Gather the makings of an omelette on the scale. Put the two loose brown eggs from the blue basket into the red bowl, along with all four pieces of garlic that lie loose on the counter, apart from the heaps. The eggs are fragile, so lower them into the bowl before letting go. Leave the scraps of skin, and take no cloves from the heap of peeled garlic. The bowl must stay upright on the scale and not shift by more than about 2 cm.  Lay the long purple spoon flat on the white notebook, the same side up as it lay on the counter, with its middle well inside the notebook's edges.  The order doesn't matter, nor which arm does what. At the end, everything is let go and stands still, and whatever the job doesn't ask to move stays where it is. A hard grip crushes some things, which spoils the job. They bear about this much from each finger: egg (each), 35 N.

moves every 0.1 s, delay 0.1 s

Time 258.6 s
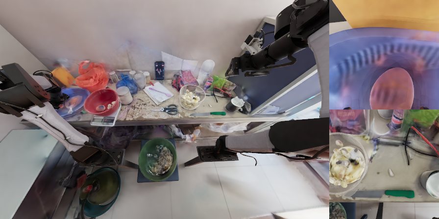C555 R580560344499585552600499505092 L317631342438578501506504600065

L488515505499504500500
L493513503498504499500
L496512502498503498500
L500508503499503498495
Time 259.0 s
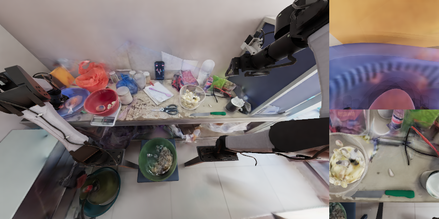C555 R580560343499585552600499505092 L312635343437577502506503600065

L502505504499503498495
L502504503499503498493
L502503503498503499493
L502503502498503499493
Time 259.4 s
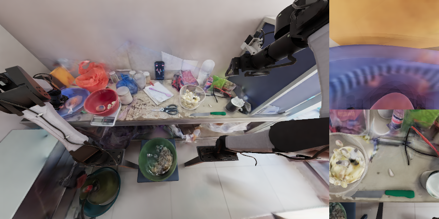C555 R580560344499585552600499505092 L312635343437578502507502600058

L502503502498503499493
L502503502498502499493
L502502502499502499493
L502502501499501499493
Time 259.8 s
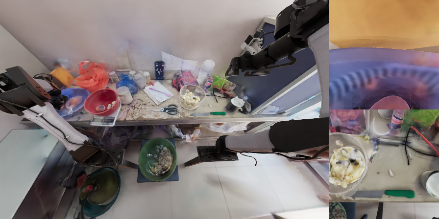C555 R580560344499585552600499505092 L312636343437578502508504600048

L502501500500501499493
L502501500500500499493
L502501500500500499493
L502501500500500499495
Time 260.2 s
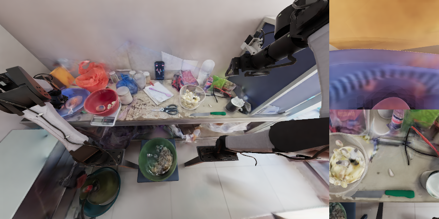C555 R580560344499585552600499505092 L312636343437578503509504600041

L502500499500500499495
L500489501502500501506
L499477502504500503500
L499457504505501504500
L498438505506503505500
